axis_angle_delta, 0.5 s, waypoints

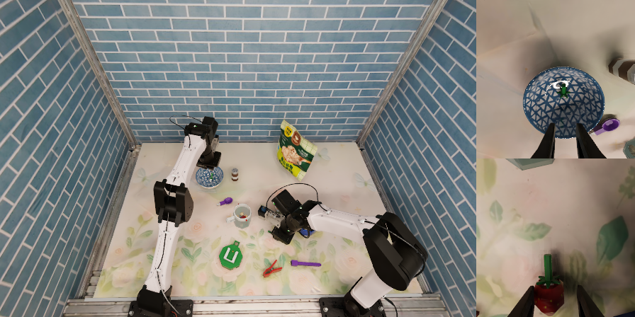R 249 -95 28, 15 21 -97, 84 -54 1, 41. L 498 172 111, 15 -4 -99, -26 -97 0, 23. Camera -112 71 916, 63 -2 -77, -2 -100 1

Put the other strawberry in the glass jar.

right position: -0.5 0.2 -0.9; rotation: -0.29 0.80 0.53 1.3; gripper: 4.1
left position: 0.0 0.0 -0.3; rotation: 0.22 0.93 -0.30 0.4; gripper: 2.4
